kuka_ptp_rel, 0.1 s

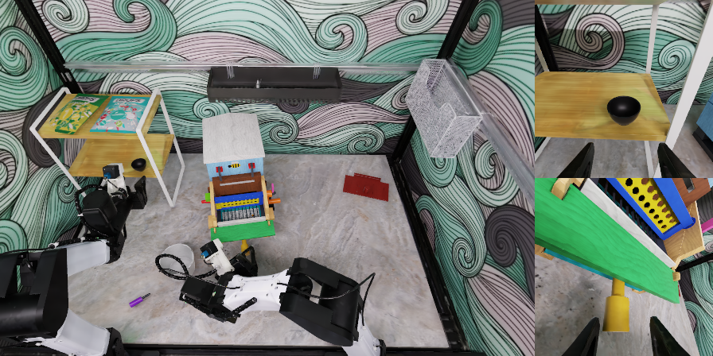R joints 73 115 69 -33 69 29, 261 1 105, 92 -22 -33, 10 -69 72, 45. L joints 7 90 35 47 6 0, 447 336 200, 99 1 -12, 1 -100 0, 58. Camera -124 -68 885, 65 1 -76, 1 -100 0

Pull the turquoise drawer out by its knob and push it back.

R: PTP_REL {A1 0.01, A2 0.05, A3 0.03, A4 -0.04, A5 -0.01, A6 0.07}
R: GRIP(45.9)
L: GRIP(58.2)
